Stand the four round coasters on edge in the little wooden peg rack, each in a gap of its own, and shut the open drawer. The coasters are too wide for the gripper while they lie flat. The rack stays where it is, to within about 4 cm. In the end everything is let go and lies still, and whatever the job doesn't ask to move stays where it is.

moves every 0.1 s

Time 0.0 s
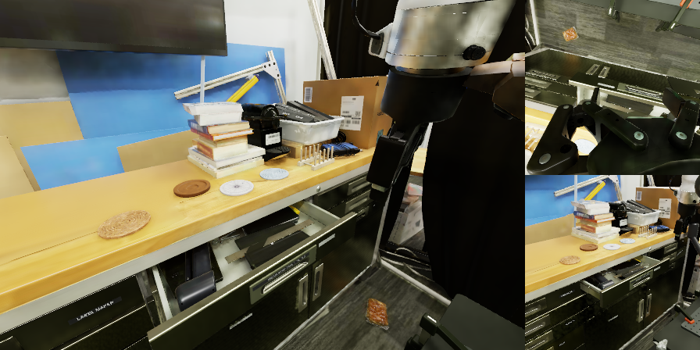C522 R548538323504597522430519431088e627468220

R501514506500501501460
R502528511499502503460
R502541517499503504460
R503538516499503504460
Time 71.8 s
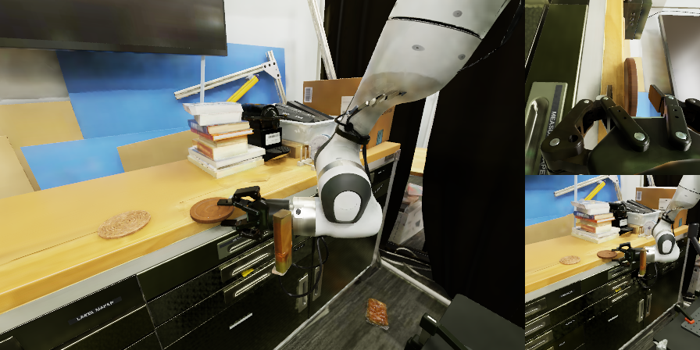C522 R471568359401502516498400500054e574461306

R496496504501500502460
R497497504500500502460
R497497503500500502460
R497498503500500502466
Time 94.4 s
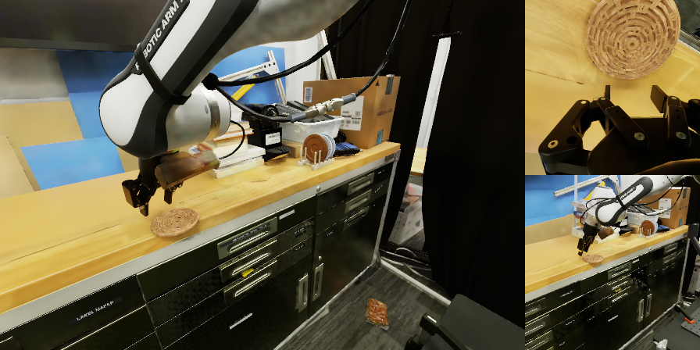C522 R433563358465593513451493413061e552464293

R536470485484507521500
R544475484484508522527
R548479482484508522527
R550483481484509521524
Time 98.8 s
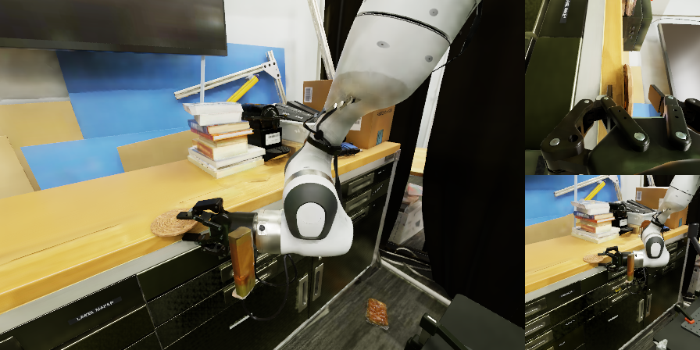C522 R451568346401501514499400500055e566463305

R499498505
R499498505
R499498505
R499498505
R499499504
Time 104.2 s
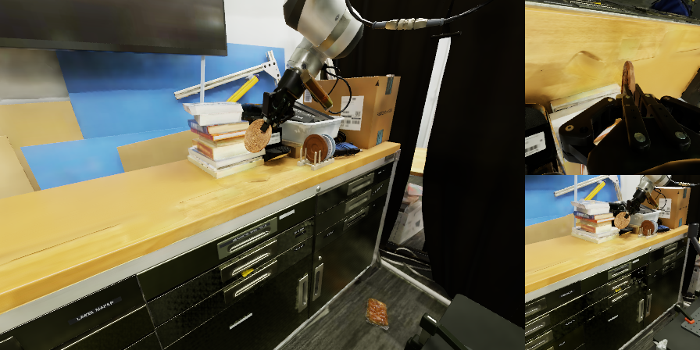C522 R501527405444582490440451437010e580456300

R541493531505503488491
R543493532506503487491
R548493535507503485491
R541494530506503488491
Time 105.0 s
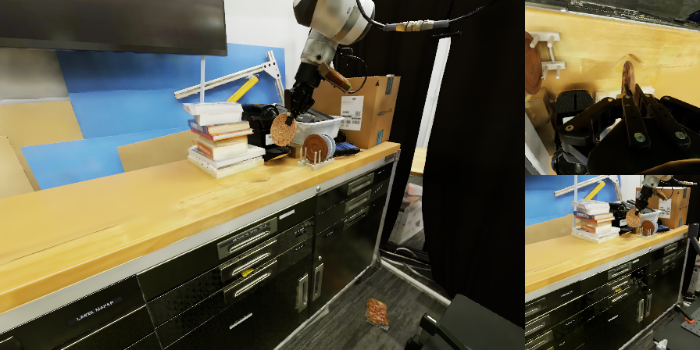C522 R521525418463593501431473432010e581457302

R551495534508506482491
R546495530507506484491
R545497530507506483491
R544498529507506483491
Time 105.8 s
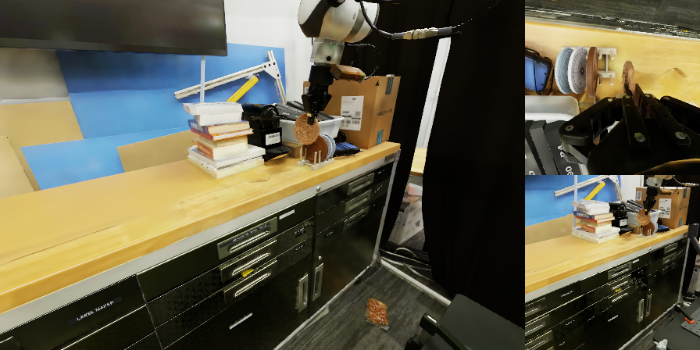C522 R540528429485598509425495434010e581459306

R521504521504504496491
R519502520505503496491
R516501518505502497491
R514502516505502497491
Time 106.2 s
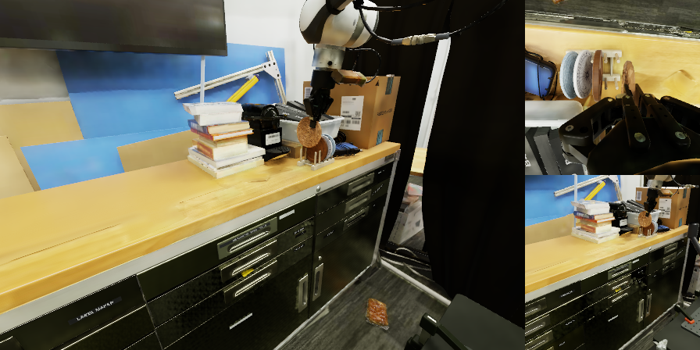C522 R542531430486599509424495435010e581460307

R513502515505502497491
R513504515505502497491
R513503514505502497491
R513501513505502497491
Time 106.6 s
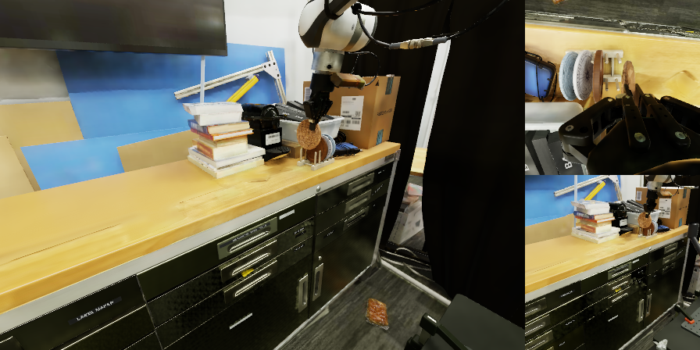C522 R542533431486599508424495435010e580461308

R513498512505502497491
R513496511505501497491
R514496511506501497491
R514495511506501497491
R514496511505501497491
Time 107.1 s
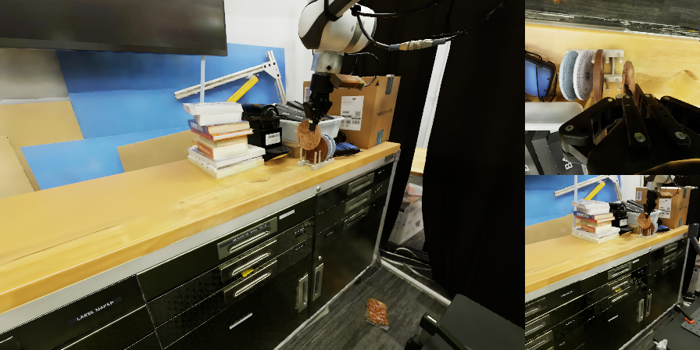C522 R542533431486599509424495435010e580461308

R514496510505501497491
R514496510505501497491
R514496510505501497491
R514496510505501497491
R514496510505501497491
R512497508504501498491
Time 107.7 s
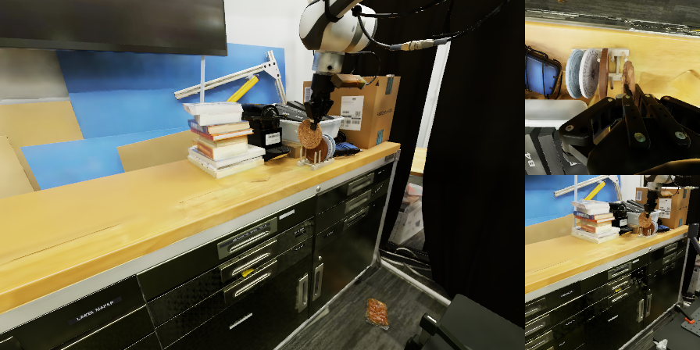C522 R544533433488599512424498435010e580461308

R508498504503501499491
R504499500
R502499498
R501499497
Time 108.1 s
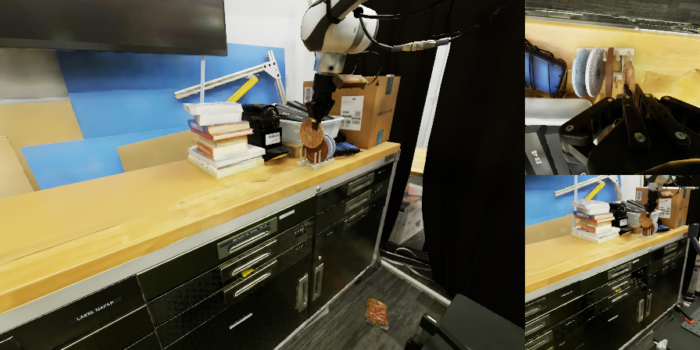C522 R545533435488598513424500435010e581461309

R501498497
R501498497
R501498497
R501497497
R501497496
R500497496
R500498496
R500498497
R500498497
R500502497
R500506497
R500510497
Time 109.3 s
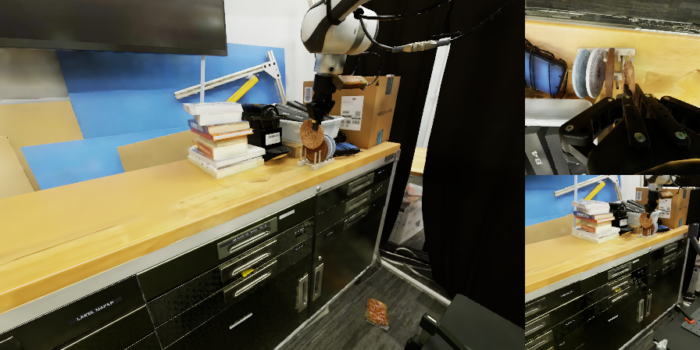C522 R545534435489598514424500435010e581461308

R499511497
R499515498
R499517498
R498520498
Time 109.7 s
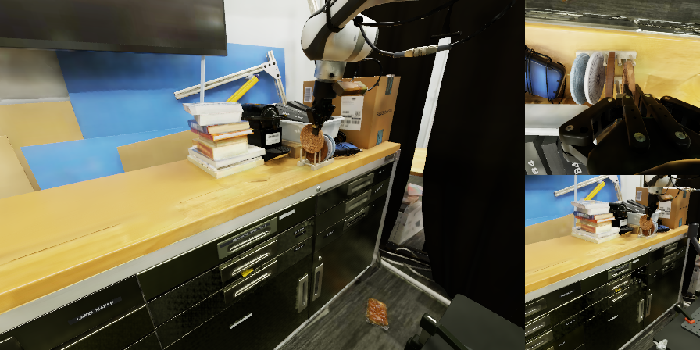C522 R546538434489598514423500436010e581461308

R498521499
R497522499
R496523500
R496519501
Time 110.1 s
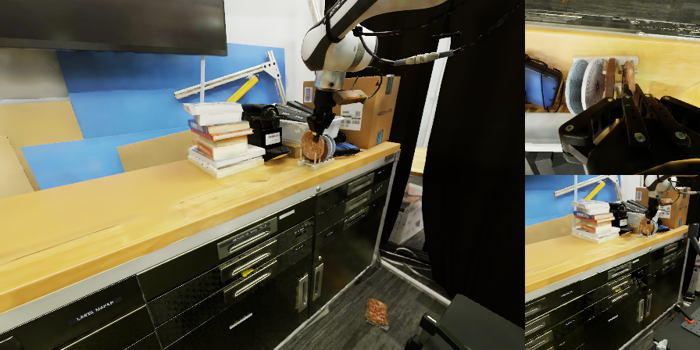C522 R546544434489598514423500436010e581461309

R496515502
R496509502500500500514
R495505502500500501508
R495503502500500501508
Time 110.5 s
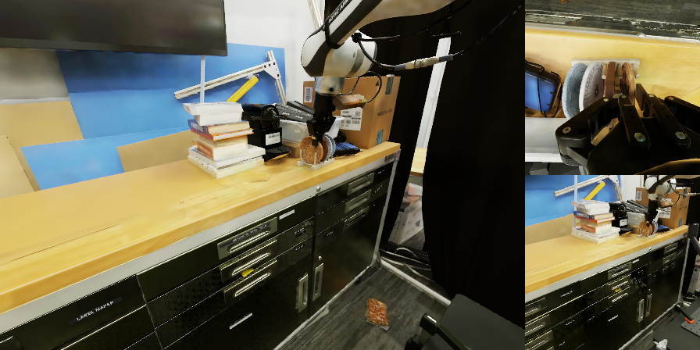C522 R546547434489598514423500436017e581461309

R495503502
R497492499
R499481496
R502468492
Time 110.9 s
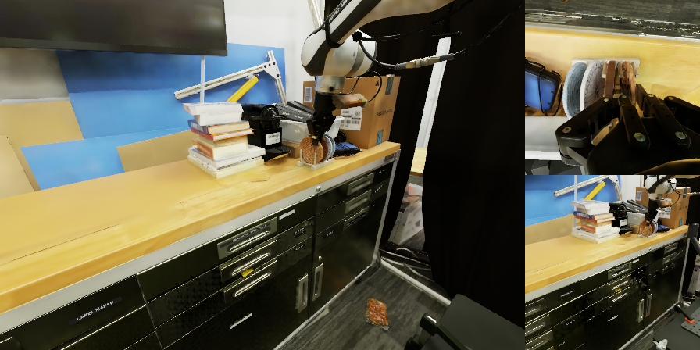C522 R546545434489598514423501436017e581460308

R504457488
R511452479
R516450472
R524452463497500499540
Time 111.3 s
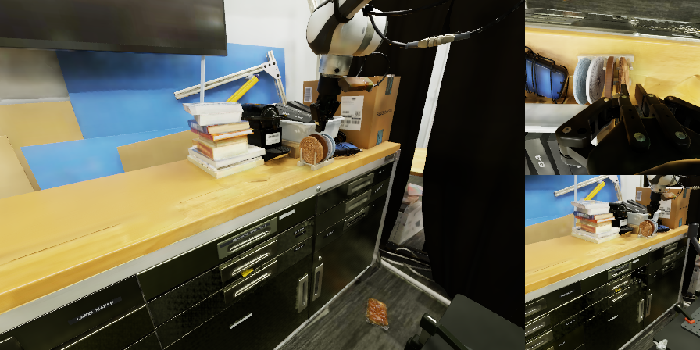C522 R549532430488598516423501436018e583457302

R529455455497500499540
R523470462497499499540
R515483471497499500540
R508495481497499500540
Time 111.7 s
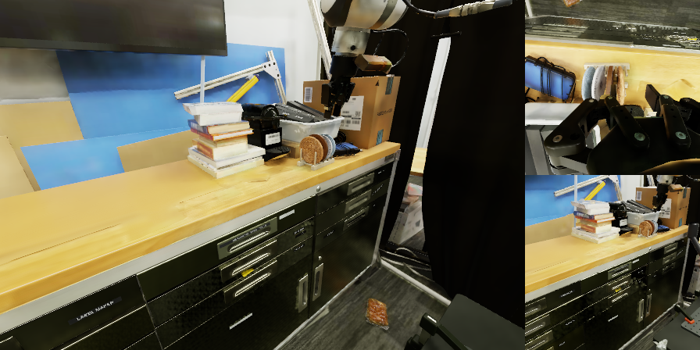C522 R555522422488598516423501436051e586452294

R503502488497499500540
R502504492497499500532
R502502494498500500524
R501499495498500500515
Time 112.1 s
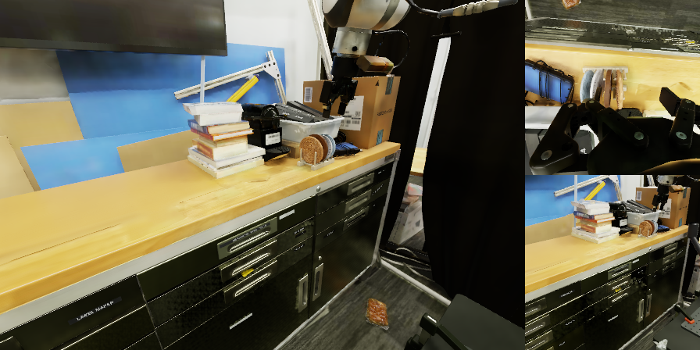C522 R555523421488598514423500436085e587452293

R501498496499500500506
R501498496
R501498496
R501498496
R501498496
R501498496
R501498496
R501498496
R501499497
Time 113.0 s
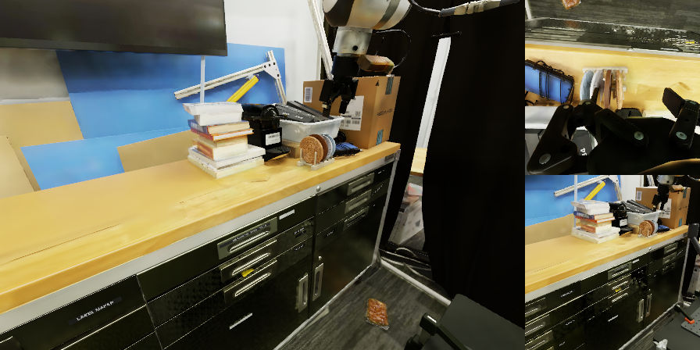C522 R555523420488598514423500436088e587452293

R501499497
hold
hold
hold
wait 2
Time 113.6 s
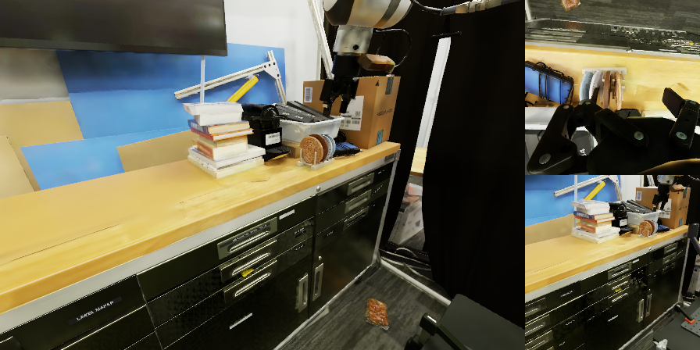C522 R555523420488598514423500436088e587452292

hold
hold
hold
hold
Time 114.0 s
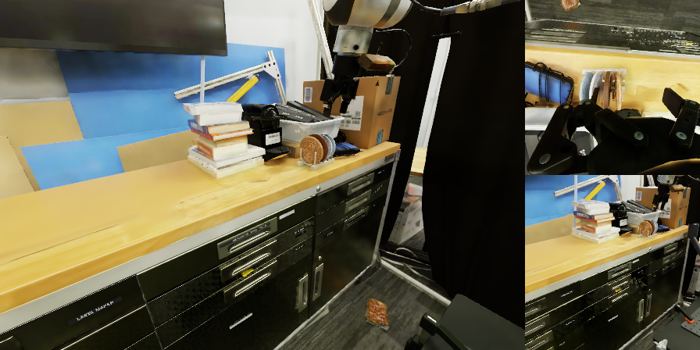C522 R555523420489598514423500436088e587452292

hold
hold
hold
hold
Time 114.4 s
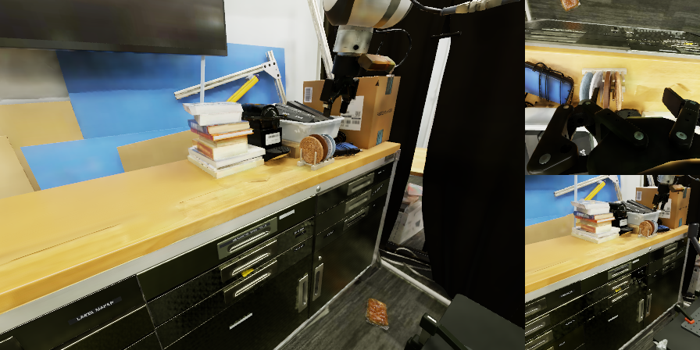C522 R555523420489598514423500436088e587452292

hold
hold
hold
hold
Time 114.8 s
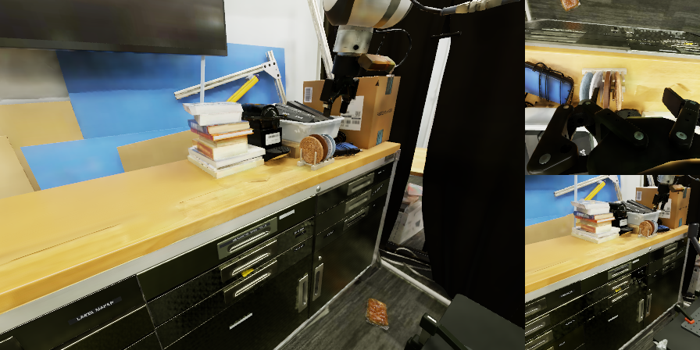C522 R555523420489598514423500436088e587452292

done
